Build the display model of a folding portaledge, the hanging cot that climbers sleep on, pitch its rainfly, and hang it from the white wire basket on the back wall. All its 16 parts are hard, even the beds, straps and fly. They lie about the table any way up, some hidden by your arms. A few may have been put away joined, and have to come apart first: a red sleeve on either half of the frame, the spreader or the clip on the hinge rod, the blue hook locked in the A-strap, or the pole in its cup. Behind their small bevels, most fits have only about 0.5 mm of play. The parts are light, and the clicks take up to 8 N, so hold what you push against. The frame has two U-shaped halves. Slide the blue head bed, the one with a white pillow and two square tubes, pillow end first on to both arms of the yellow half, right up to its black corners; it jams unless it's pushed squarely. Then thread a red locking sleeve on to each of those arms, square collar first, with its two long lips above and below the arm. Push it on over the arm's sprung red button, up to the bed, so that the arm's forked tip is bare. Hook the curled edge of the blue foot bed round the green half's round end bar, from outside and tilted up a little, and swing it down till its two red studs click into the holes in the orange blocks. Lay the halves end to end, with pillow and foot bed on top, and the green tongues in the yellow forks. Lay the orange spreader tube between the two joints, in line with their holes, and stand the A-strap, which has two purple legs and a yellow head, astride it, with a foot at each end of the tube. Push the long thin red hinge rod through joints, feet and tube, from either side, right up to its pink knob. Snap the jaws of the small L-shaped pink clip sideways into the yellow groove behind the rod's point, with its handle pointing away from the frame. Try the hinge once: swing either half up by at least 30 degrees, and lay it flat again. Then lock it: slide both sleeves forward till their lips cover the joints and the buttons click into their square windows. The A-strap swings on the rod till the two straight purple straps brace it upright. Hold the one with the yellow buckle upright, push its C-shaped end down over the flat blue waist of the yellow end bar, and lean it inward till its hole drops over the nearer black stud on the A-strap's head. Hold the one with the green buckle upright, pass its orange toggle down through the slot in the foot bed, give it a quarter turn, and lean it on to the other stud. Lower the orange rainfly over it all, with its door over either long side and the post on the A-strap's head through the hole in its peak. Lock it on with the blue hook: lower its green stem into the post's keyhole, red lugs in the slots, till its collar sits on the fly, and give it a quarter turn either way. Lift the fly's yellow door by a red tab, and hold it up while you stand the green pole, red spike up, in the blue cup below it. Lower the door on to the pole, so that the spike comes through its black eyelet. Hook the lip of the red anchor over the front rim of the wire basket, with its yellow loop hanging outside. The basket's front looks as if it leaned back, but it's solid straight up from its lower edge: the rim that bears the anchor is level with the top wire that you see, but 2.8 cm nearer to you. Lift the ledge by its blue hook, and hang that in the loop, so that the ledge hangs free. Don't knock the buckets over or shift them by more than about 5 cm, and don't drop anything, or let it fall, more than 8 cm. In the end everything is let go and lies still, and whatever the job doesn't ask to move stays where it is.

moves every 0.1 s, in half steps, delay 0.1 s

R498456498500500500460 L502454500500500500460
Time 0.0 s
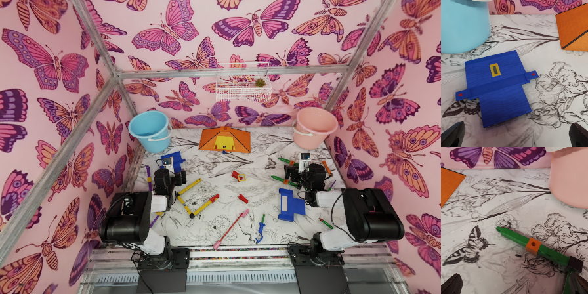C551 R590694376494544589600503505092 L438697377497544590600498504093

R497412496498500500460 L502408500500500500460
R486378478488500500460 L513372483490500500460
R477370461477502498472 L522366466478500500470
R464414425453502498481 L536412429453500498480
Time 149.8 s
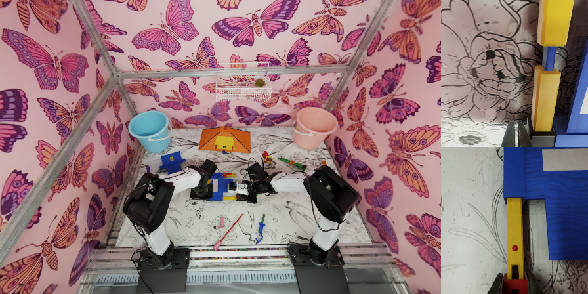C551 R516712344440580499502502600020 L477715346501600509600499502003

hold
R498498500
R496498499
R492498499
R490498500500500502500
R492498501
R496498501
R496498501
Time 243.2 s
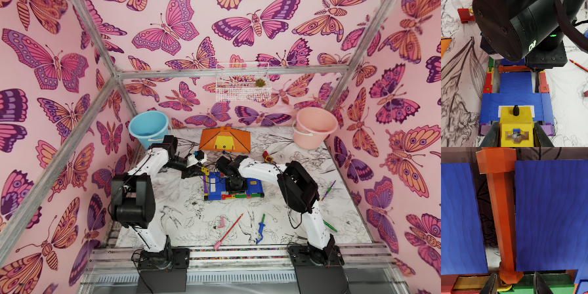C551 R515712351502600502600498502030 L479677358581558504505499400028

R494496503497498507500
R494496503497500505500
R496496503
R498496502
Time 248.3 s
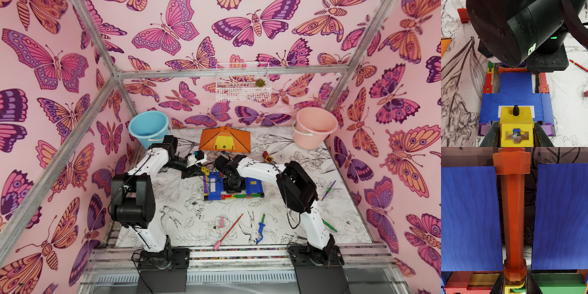C551 R512711351499600501600501503017 L479677358581558504505499400028

R505496503
R502498502
R502498500
hold
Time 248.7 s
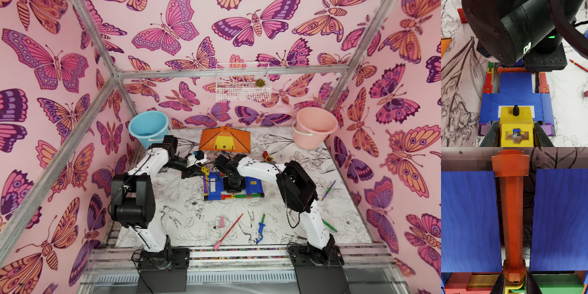C551 R513711352499600501600501503017 L479677358581558504505499400028

hold
R500498500498504500500
R500500500498508500500
R500500502498510500500
R500502500498510500500
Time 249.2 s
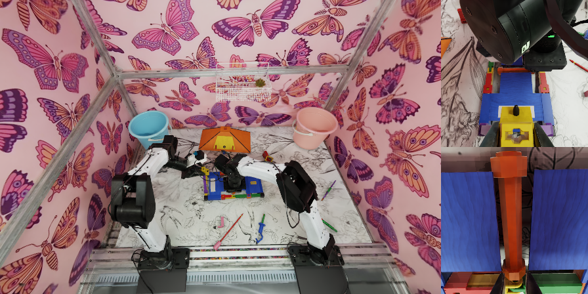C551 R513710352499600500600501502017 L479677358581558504505499400028

R498502500498508500500
R498500500498506500500
hold
hold
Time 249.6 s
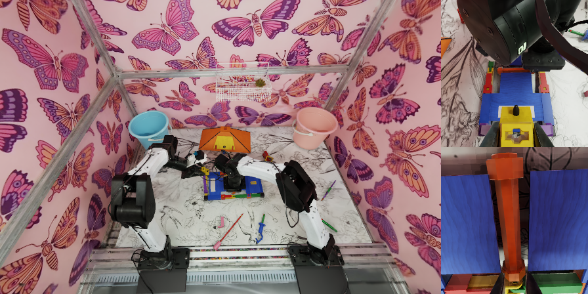C551 R513710352500600500600500500017 L479677358581558504505499400028

hold
hold
hold
hold
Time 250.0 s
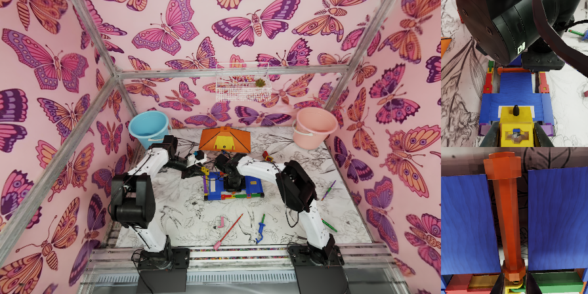C551 R513710352499600499600501499017 L479677358581558504505499400028

R497500496502496502510
R495500493502490502510
R495502493502490502506
R497502492502488502500
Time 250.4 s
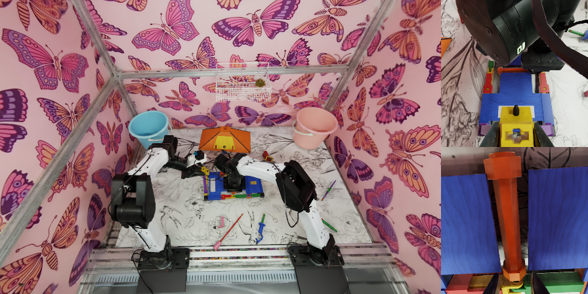C551 R513710352499600499600501499026 L479677358581558504505499400028

R497504494502490502500
R499506494502492502500
R497506494502494502500
R497506496502494502500
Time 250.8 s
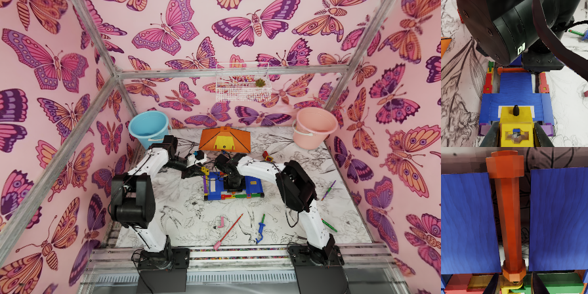C551 R513711352499600499600501500026 L479677358581558504505499400028

R497504496502494502500
R497502496502494502500
R497504496502494502500
R497504496502494502500
R497502496502494502500
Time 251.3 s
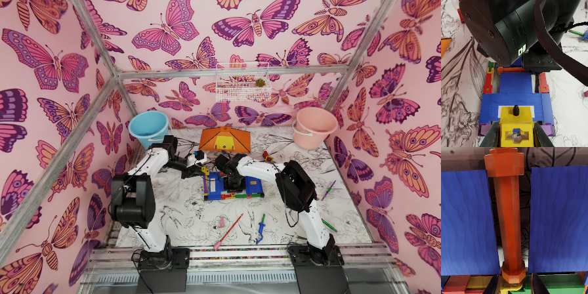C551 R513711351499600499600501501026 L479677358581558504505499400028

R496496499
R496494499
R496494499
R496494501
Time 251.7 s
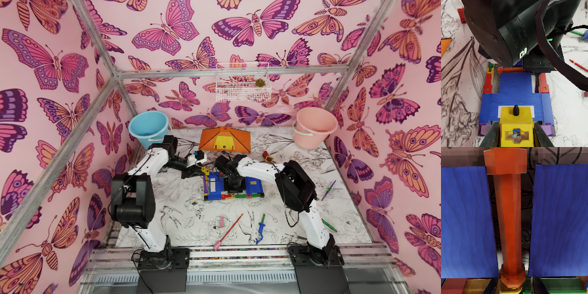C551 R513712351499600499600501503026 L479677358581558504505499400028

R498492500
R498492500
R498492500
R500494500
R500494500
R502494500
R502496502
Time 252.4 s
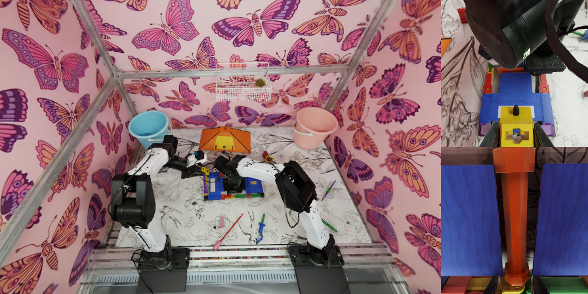C551 R512712351498600500600502503026 L479677358581558504505499400028

R504498501
hold
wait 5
R504500499500502500491
R504500499500502500491
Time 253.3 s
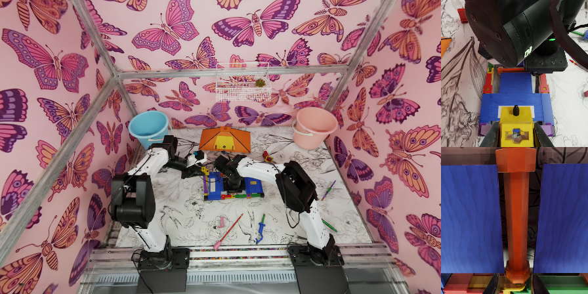C551 R512711351498600500600502503024 L479677358581558504505499400028

R504500499500500500494
R502500502
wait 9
R500500502
hold
R501498504
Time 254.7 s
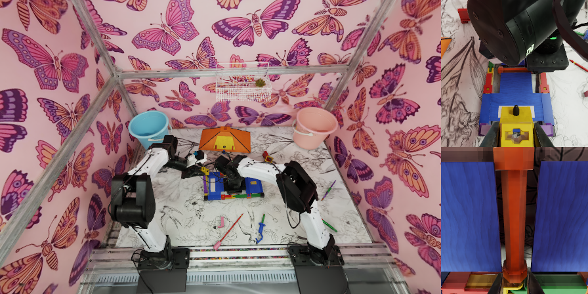C551 R513711351498600500600502504020 L479677358581558504505499400028

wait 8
R496498503
R497498505
R497498505
hold
hold
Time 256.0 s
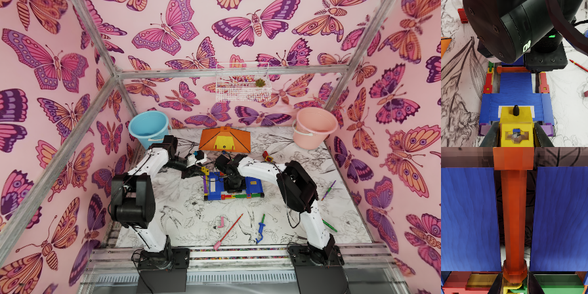C551 R513711351498600500600502504020 L479677358581558504505499400028

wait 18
R500504498
R500504498
R500506498
R499506496
R499506496
R499506496
R499506496
R500506498
R502506498
R502506498
R502504498
R502504498
hold
hold
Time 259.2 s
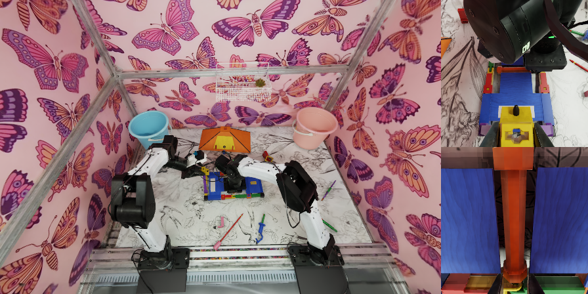C551 R513711351498600500600502504020 L479677358581558504505499400028

hold
hold
hold
hold
hold
R500498498
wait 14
R500498500500500500508
R500498500500500500508
R500498500500500500506
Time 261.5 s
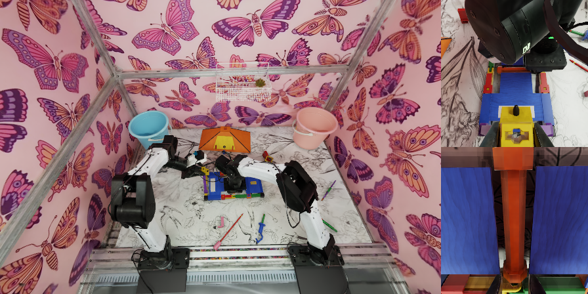C551 R513711351498600500600502504024 L479677358581558504505499400028

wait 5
R502486498
R503472495502502498500
R502460498
R498446500
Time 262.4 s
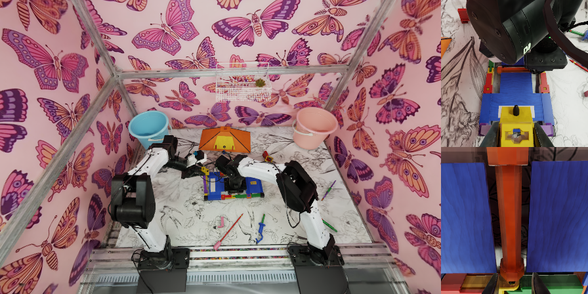C551 R514711351500600499600500503027 L479677358581558504505499400028

R496450503
R495458505
R495468505505498503500
R495474505505498503500
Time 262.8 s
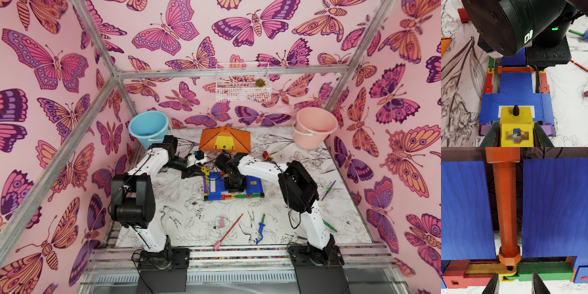C551 R514708350501600498600499502027 L479677358581558504505499400028

R493476505505498505500
R491476508507498505500
R491476508507498505500
R493482505
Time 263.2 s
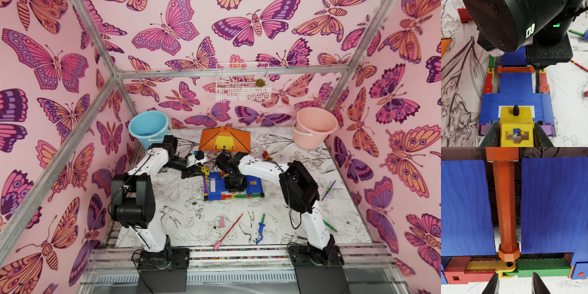C551 R514707350500600499600500502027 L479677358581558504505499400028

R496492503
hold
R500504500
R500506500
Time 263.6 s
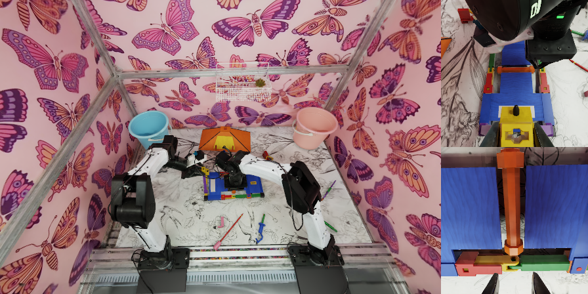C551 R513704351498600501600502502027 L479677358581558504505499400028

R500504500
R500504500
R500504500
R500504500
R500504500
R500504500
R500504500
R500504500
R500504500
R500504500
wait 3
R505492505503494504493
R512480510507486507493
R519478513513476514500
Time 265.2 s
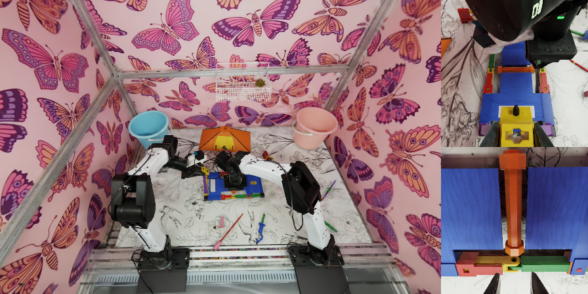C551 R513704351498600501600502505023 L479677358581558504505499400028

R523470516518468519500
R521466525521462527500
R514466530524460530500
R509472529524458530500
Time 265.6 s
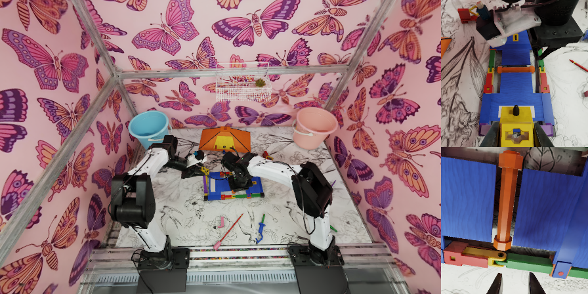C551 R518702351492599507598507520021 L479677358581558504505499400028

R507474525524456530500
R502474524524454532500
R503472526524454532500
R501472526524454532500
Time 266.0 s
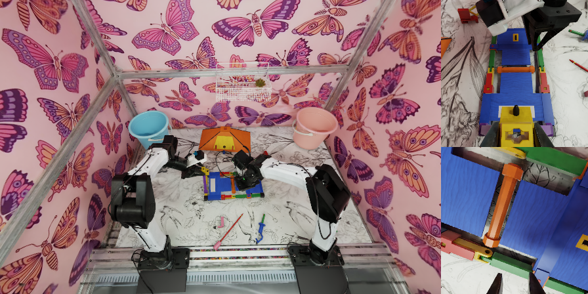C551 R523701353480597513591514540021 L479677358581558504505499400028

R500472524526454534500
R502476522526452534500
R502478520526452534500
R498478521524456532500 L531500501
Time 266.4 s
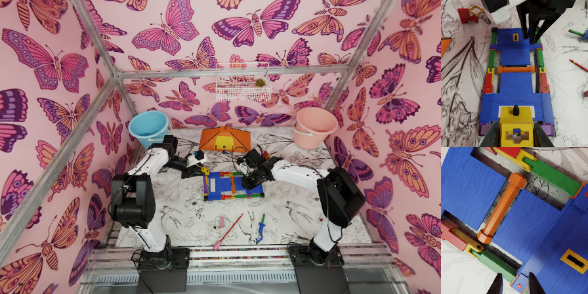C551 R526700356466593516579519558021 L479677358581558504505499400028

R493478518522460531500 L561500501
R491478516521462529500 L584500503
R488476510516472523500 L569500500
R492478510516472523500 L564498507
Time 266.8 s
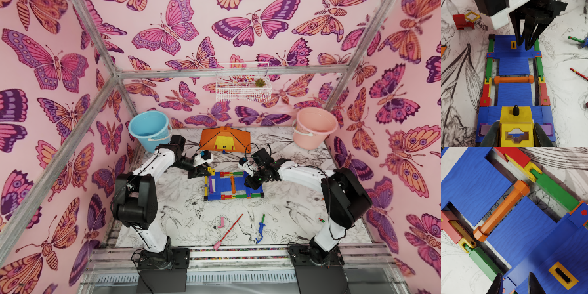C551 R528700358455588516566520572021 L488678358582558501503498400028

R496480509517472525500 L567496512502494502490
R502484510517470525500 L579496512502494502490
R504486509519468527500 L591496510
R500484510519466527500 L592500514502494502490
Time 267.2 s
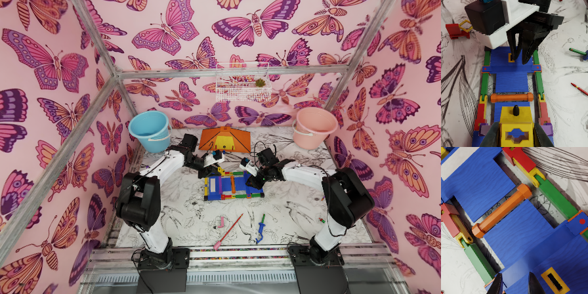C551 R530701359448584515556520580021 L499678357581558500503497400028

R497488507519466527500 L587502523504492501490
R492486503514472524500 L562502528504492501490
R496496503514468524500 L538516530506492501490
R500502502515466526500 L519528527508492499490
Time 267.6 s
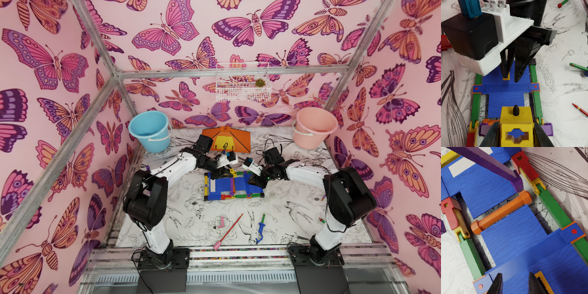C551 R532700361439578515544517588021 L511679356581559498502495400028

R504506501512470522500 L512530524508494501490
R506512499512466524500 L509526515506496501490
R506512499515460528500 L504516513504496501490
R508512501515458530500 L502510510
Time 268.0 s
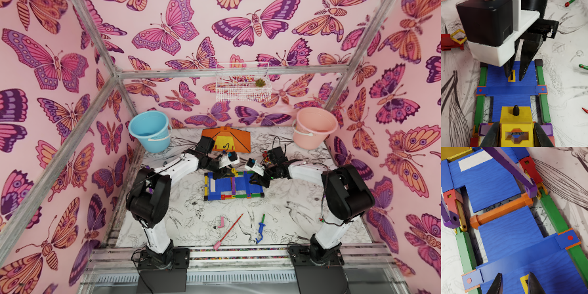C551 R534701362433573511530513594021 L513682359581558501504496400028

R508508501515460530500 L503510508
R500498502517462527500 L503510506
R494488501512472524500 L503510506
R496488499510474523500 L501510504
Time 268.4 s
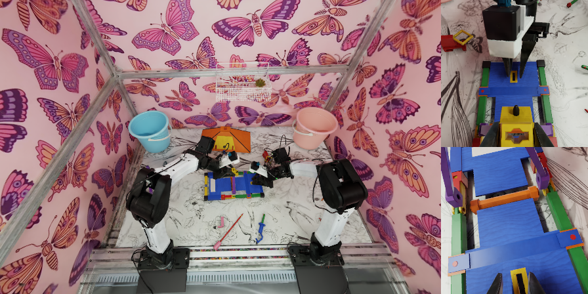C551 R537705363426567505513508599021 L513682359581558502504497400028

R499492496506476523500 L501508504
R504496499506474523500 L500506502
R506498497504476524500
R501494492502482520500
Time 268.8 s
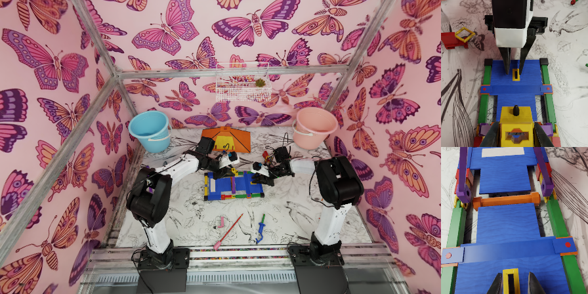C551 R538706365422563501502502600021 L513683360581559503506498400028

R496490489499490516500
R494488489495494515500
R494488491494496513500
R494490491492498512500
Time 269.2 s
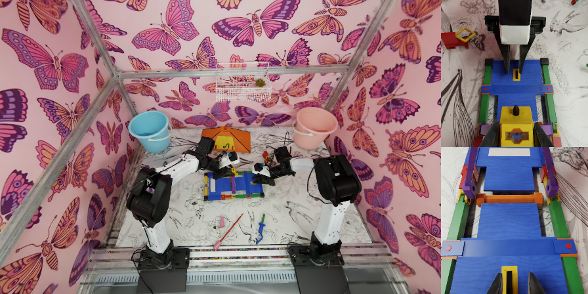C551 R538706365420561498497499600021 L513683360581559504506498400028

R497490492492498512500
R497492494494500509500
R497494496495500507500
R498496498
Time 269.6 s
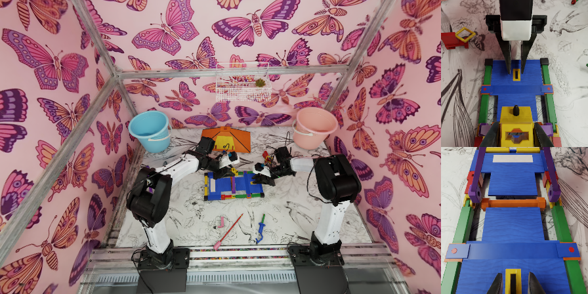C551 R538705364418558496496500600021 L513683360581559503506498400028

hold
hold
hold
hold
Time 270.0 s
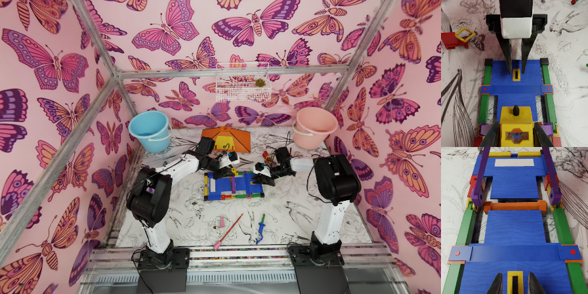C551 R537705364417556495495501600021 L513683360581559503506498400028

hold
L502502498
L504504497498500502490
L502506500
L502506502
L498506502
L499504504
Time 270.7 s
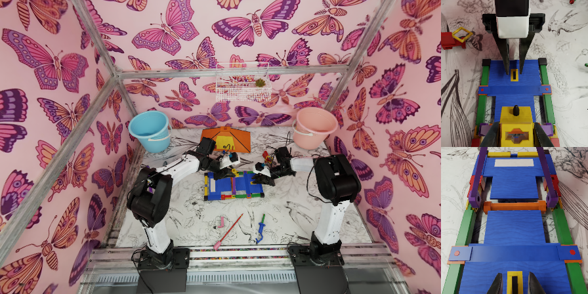C551 R537705364417556495495501600021 L513684359581559502505498400028

L499502504
L499502504
L499502504
hold
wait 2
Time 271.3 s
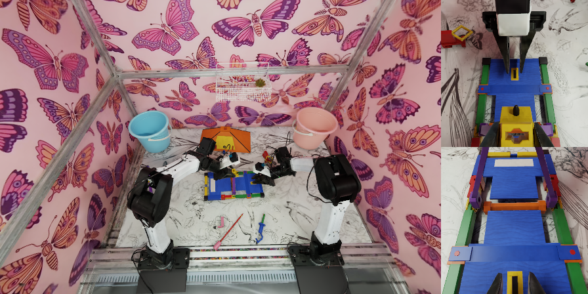C551 R537705364417556495496502600021 L513684359580559503505497400028

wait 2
L500500502
hold
L500502502
L500504502
L500504502
L500504502
L500504502
L500504502
hold
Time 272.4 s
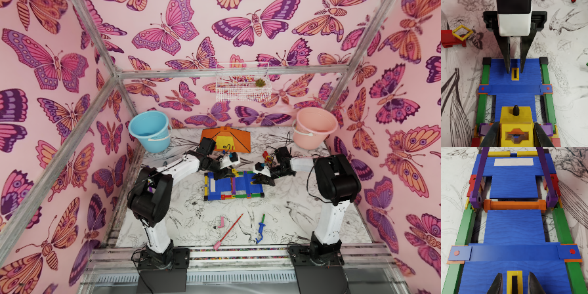C551 R537705364418556496496501600021 L513685360580559503506497400028

hold
L500496500
L500496500
L500496500
L500496500
L500496500
L500496500
L500496500
L500496500
L500496500
hold
hold
hold
L502496498
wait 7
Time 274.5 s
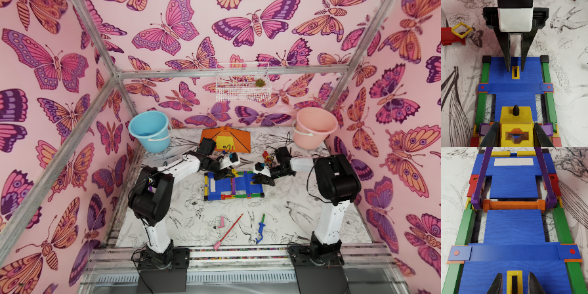C551 R537705364418556496496501600021 L513686360580560503506497400028

hold
L500502500
L500506500
L500512500
L502516500502500498490
L502520500
L502522500
